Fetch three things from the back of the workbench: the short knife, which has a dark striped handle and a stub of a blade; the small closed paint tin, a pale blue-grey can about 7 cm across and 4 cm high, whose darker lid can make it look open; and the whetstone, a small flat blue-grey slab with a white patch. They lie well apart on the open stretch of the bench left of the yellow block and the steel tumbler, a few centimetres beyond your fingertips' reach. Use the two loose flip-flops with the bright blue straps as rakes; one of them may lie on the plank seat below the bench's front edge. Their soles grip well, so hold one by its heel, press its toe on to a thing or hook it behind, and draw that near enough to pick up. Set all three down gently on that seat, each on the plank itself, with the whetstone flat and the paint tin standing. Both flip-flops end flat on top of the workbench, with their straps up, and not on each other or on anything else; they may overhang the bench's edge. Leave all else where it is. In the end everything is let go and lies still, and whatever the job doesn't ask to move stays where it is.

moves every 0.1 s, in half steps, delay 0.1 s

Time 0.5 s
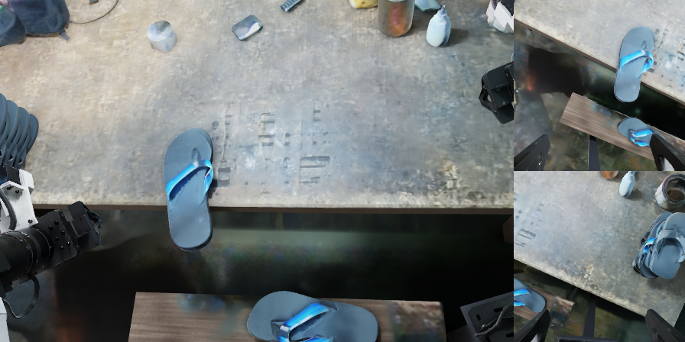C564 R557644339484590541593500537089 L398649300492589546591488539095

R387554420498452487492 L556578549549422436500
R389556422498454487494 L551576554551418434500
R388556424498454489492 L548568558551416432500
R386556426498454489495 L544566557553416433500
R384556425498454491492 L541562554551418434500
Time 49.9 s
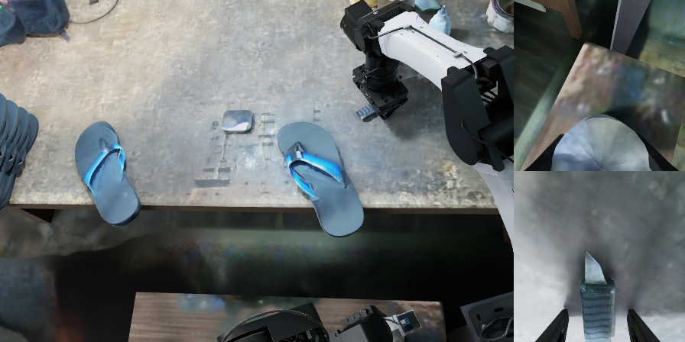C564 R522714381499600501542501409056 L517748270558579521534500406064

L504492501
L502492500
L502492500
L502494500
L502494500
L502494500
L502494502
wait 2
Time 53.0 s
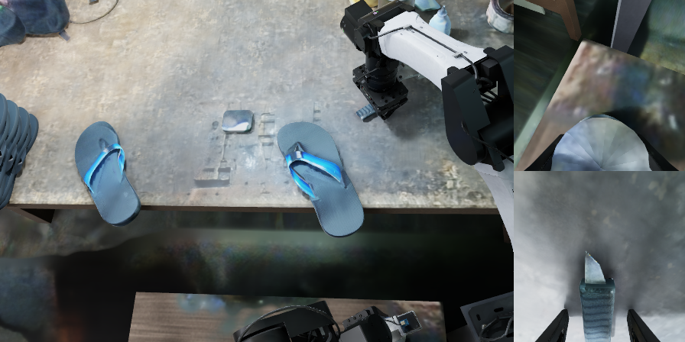C564 R522714381499600501542501409056 L519752270560578521534500406064

L494522499
L494524499
L492520499
L494512499
L493514497
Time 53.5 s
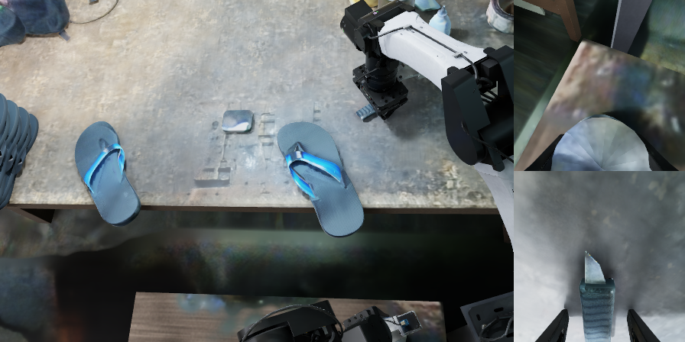C564 R522714381499600501542501409056 L519753270560577521534500406064

L500500500500500500490
hold
hold
hold
L500500500500500500524
L500500500500500500524
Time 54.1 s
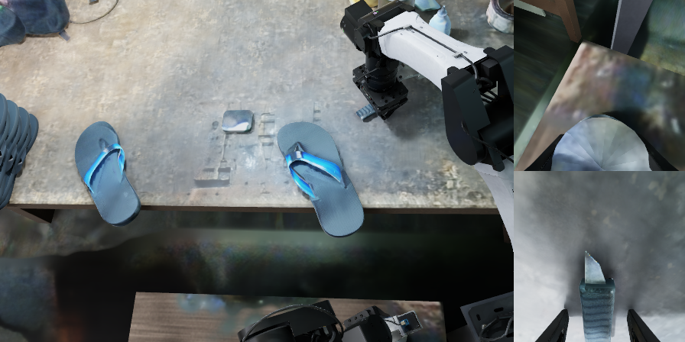C564 R522714381499600501542501409056 L519753270561577521534500406065

L498500500500500500522
L493504497
L491508496
L491508496
L491508496
L491508496
L487500495
L483494495497500506500
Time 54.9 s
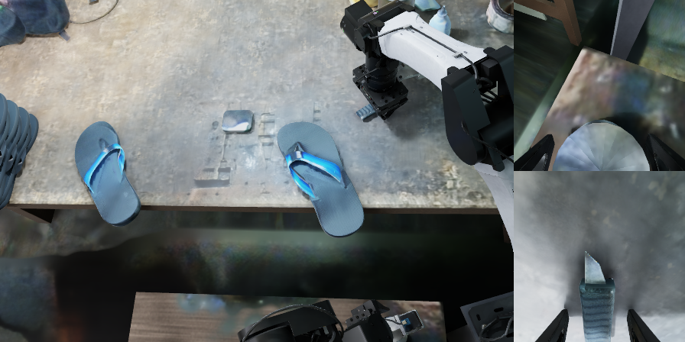C564 R522714381499600501542501409056 L520752271562575522534500406087

L479472492497500507500
L483448493
L487408495500498502500
L486388499500498502500
L478372506499492504500
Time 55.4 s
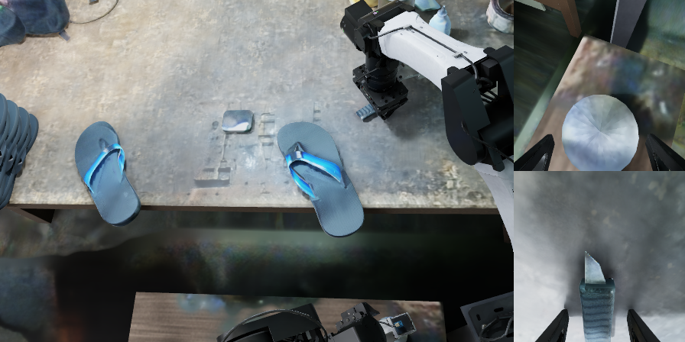C564 R522714381499600501542501409056 L515746269558579520534500406087

L469366512497488507500
L464368518496484511500
L459374525495478515500
L453378534493474517505
L454374540493474517505
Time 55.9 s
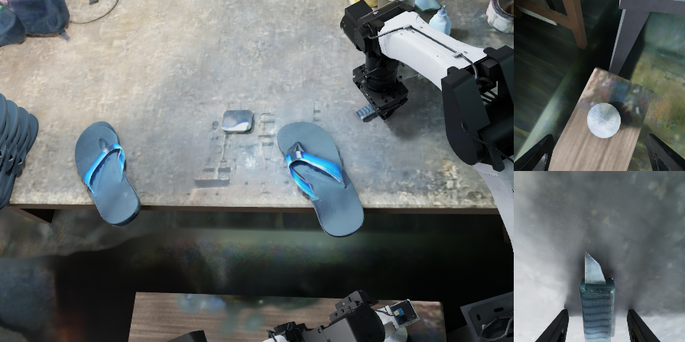C564 R522714381499600501542501409056 L514717271558578523538499408088

L441374564493468513500
L429378582494464511500
L413406608494460511500
L408428621492460509500
L403458628492462509500
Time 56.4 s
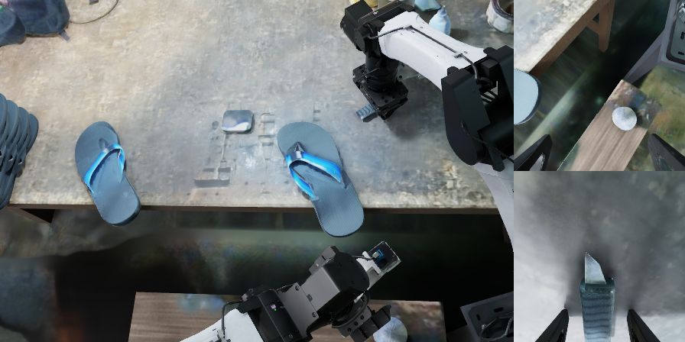C564 R522714381499600501542501409056 L505693289550580534558499418091

L404476630493464507500
L408492629493468505500
L413504628493470505500
L415504628493470505500
L416500631495470503500
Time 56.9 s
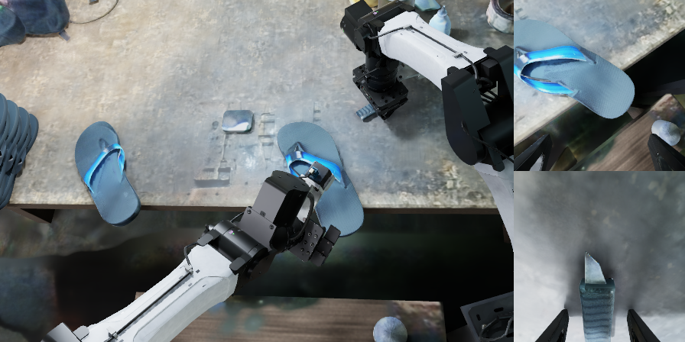C564 R522714381499600501542501409056 L484692317535584543579498439091

L418496635496470501500
L414496634495470503500
L412500632493468503500
L412500630493468505500
L411504628493466505500
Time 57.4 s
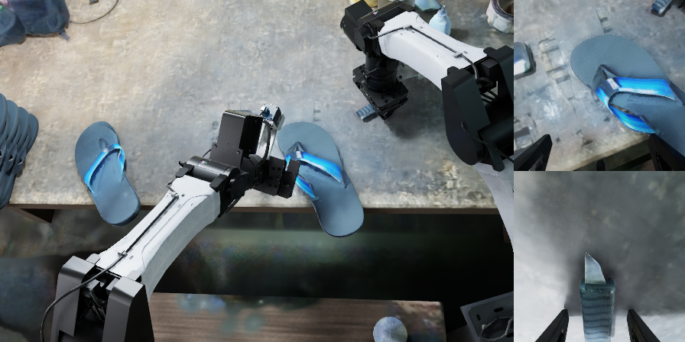C564 R522714381499600501542501409056 L466695346522586546592498460091

L407504625491464504500
L413504614491466504500
L418502602493468505500
L438500572493476505500
L456498549495482503500
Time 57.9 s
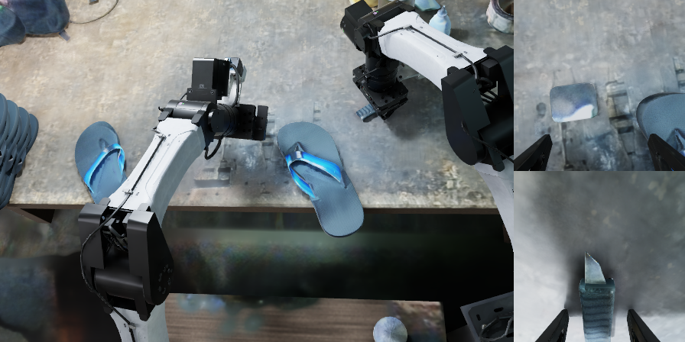C564 R522714381499600501542501409056 L451697374512587548598498479091

L474496518495488503500
L485494503496492501500
L488492498498494502500
L490490500500494502500
L489490504
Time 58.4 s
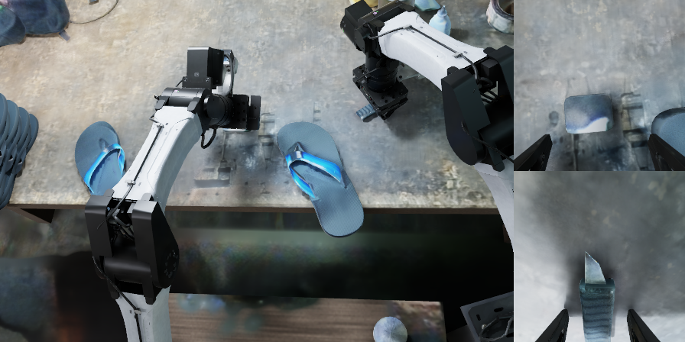C564 R522714381499600501542501409056 L448698377509588547599499483091

L489490504
L491490504
L493492503
L494498501
hold
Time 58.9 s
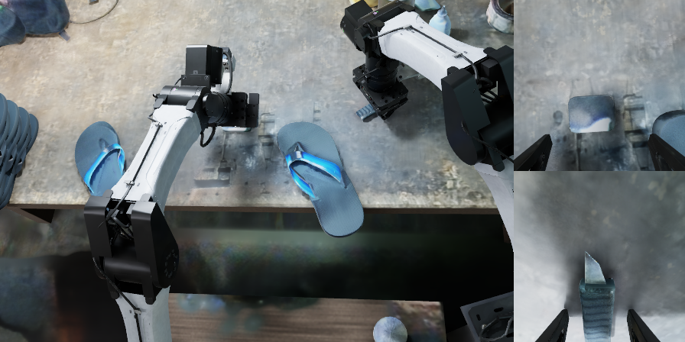C564 R522714381499600501542501409056 L447697378507588547599500485091

hold
hold
hold
hold
R500502500498498500460 L501504504
R500504500498498500460 L499508506502498498500
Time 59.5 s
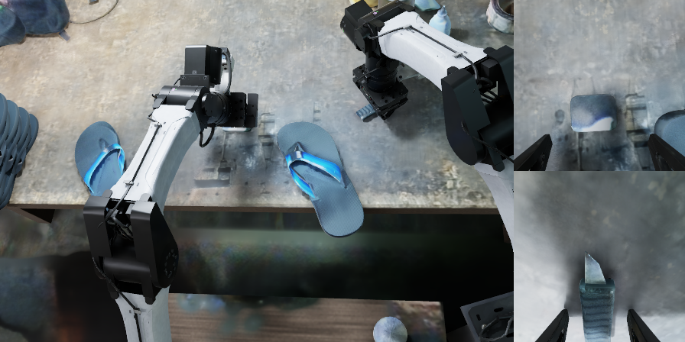C564 R522714380499600501542501409047 L446697378507588547599500486091

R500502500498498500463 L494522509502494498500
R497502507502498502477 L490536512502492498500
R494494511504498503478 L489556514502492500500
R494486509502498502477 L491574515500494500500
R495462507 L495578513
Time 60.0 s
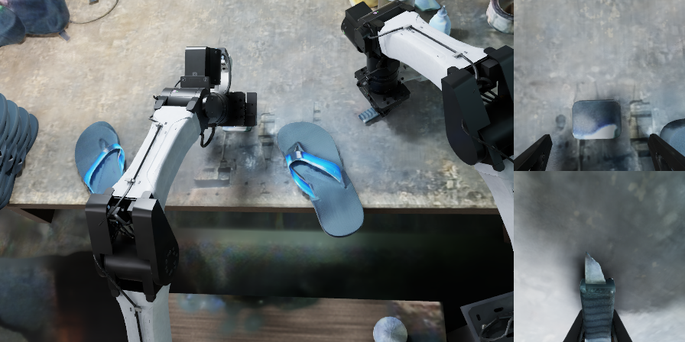C564 R523713378501600497542497409024 L445700380506587548599499489091

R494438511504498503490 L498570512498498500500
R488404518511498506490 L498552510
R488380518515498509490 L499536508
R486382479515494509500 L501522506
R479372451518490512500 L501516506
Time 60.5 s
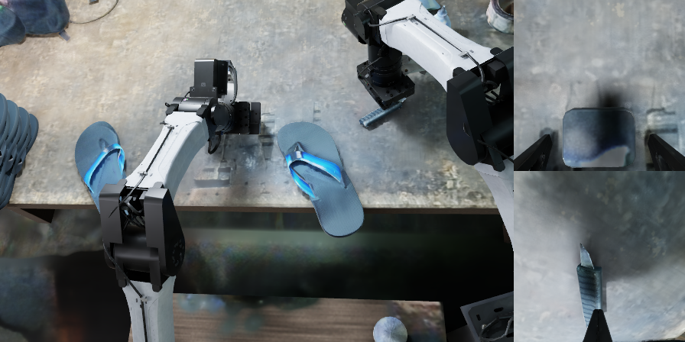C564 R525704375504600491542490410000 L445711381505588547600499490091

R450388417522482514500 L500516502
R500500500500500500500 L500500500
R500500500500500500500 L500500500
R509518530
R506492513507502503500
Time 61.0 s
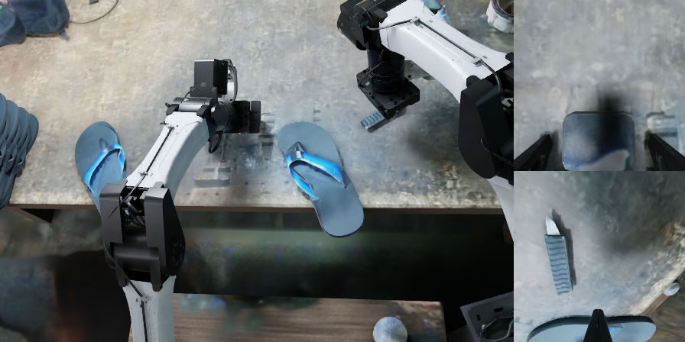C564 R526697363508599486545484412000 L445710382505588548600499490091

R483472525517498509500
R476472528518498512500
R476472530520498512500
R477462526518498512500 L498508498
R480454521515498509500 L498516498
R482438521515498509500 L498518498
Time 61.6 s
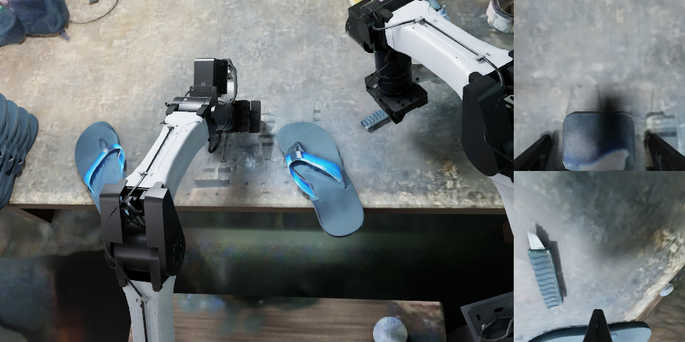C564 R528697362509598485543482412000 L445710382505588548600499490091

R484426519513498508500 L498520498
R475434544520498514526 L498520498
R465446569529496518526 L499520496
R461496578531496520540 L499518496
R460544582527494519523 L499518496
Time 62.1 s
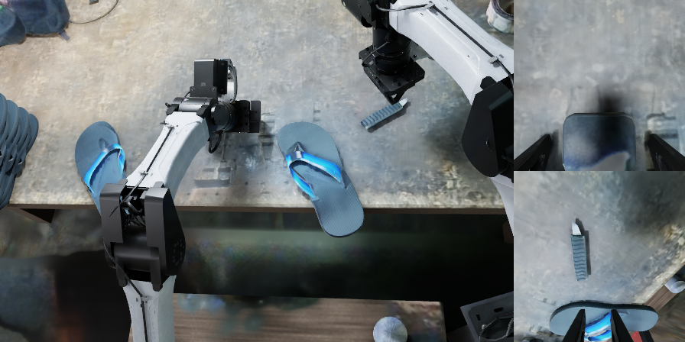C564 R524684369502600497544497410031 L445711382505588548600499490091

R469562565520494514520 L499516496
R474556554514496511509 L499514496
R478540541510496510505 L500508498
R483528534509496508500
R487524526505496507500
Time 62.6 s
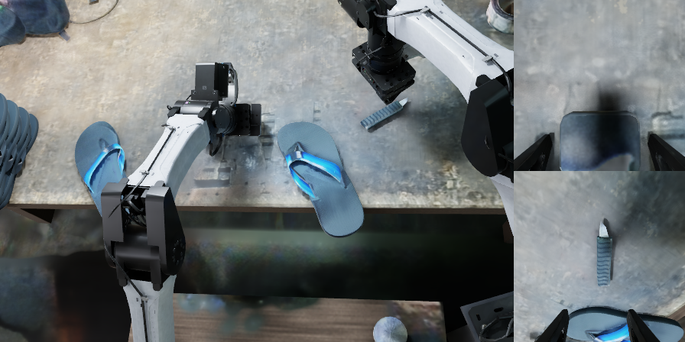C564 R521690375498600505546506411056 L445713381505588547600499490091

R488520522503498507500
R488518520503498507500
R486518520503498507500
R488516518503498505500
R493512513
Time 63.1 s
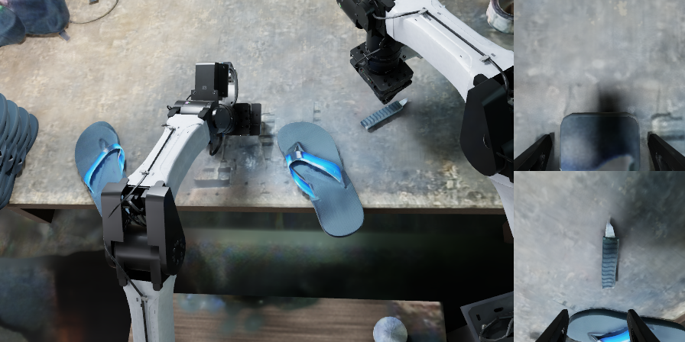C564 R520692377497600506547507412056 L445713381505588548600499490091

R496502509
R499498506
hold
hold
hold
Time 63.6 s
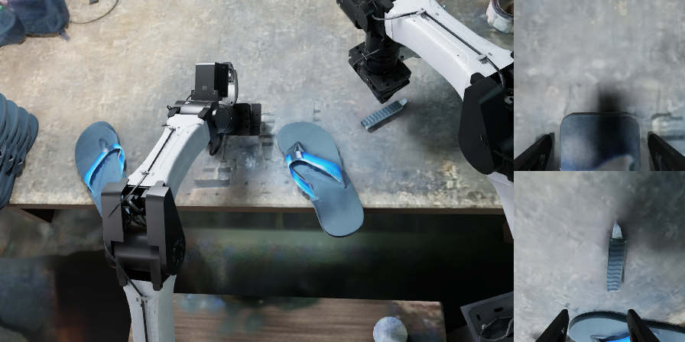C564 R519693378495600507547509412056 L445713381505588548600499490091

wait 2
R503502496498500500500 L500502500
R505506495496502499500
R512520488493504497500 L500502500500500500460
R519532483489504494500 L500502500500500500460
R523552478487506493500 L500502500498500500460
R523566478487506493500 L500500498498500500460
R515572485491504494500 L499494496498500500460
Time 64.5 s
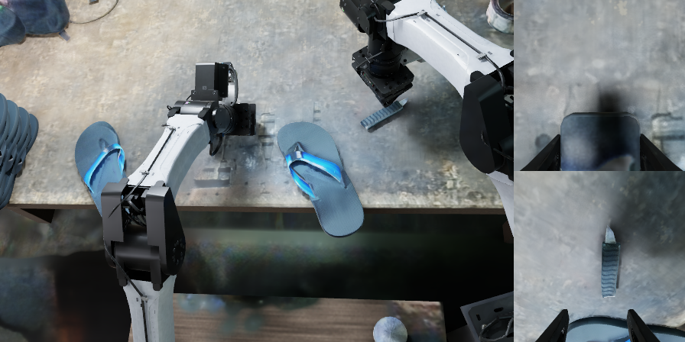C564 R521697377497600504546505411056 L445713381505588548600499490068

R507570495 L499488494496500501460
R502566498 L500466492
R503564496 L498446489
R503552494 L498410489
R503540496498502498500 L500376492
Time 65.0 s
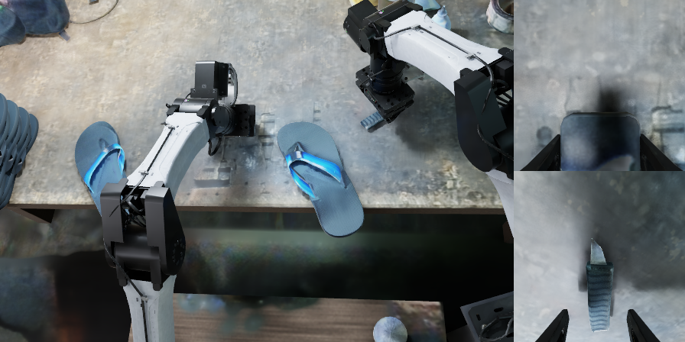C564 R523709375498600500546501411056 L444712379505590544600500490068

R503528496 L506348469511506498490
R505522495 L511330441515512497490
R505514493 L533350400517526497490
R506512491 L555386380517538497490
R506512489 L577432364513548496490
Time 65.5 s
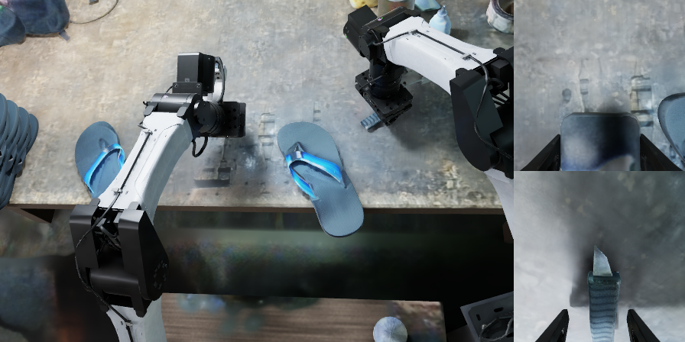C564 R522712376498600501546502411056 L444694368506590544599500487068

R507512487 L593458365511556496490
R508512487 L594460367511556494490
R506510489 L588454370516556493490
R503504494 L585448372516554493490
L586452370516554491490
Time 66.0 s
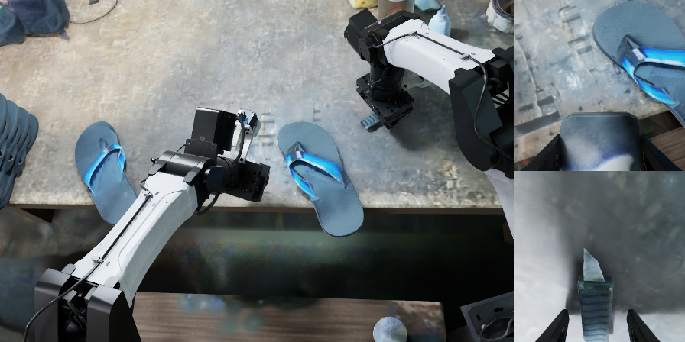C564 R523713374499600500546500411056 L458693336518591537591499458068

L586456370514554490490
L582464365512552492490
L584472365512552490490
L584478365512552490490
L584500369512552488490
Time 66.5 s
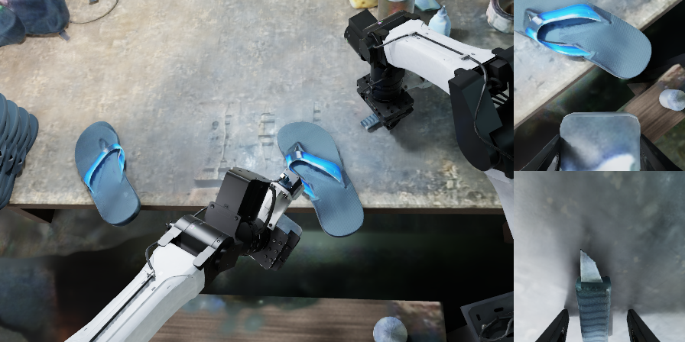C564 R523713374499600499545500411056 L473690307531590531572499431068

L584516377513552486490
L579548397513548484490
L575568414514544482490
L566584443514536480490
L562590465514532480490
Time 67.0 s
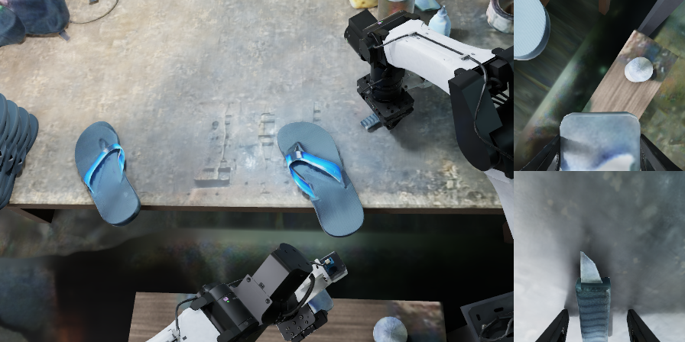C564 R523713374500600500545500411056 L483704280539590520548499412068

L558590484514526478490
L558584493515526476490
L560576497515524474490
L562574497515524474490
L557572499515522476490
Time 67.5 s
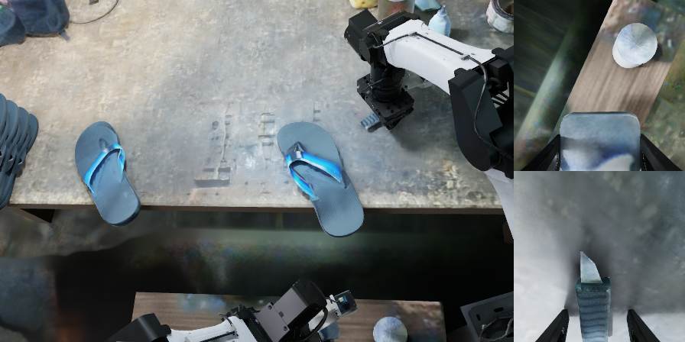C564 R523713374500600500545500411056 L485731273540591513536498407068

L553572498512520478490
L546554503510514479490
L540538505510512481490
L539514509509510483490
L537504509507510485490
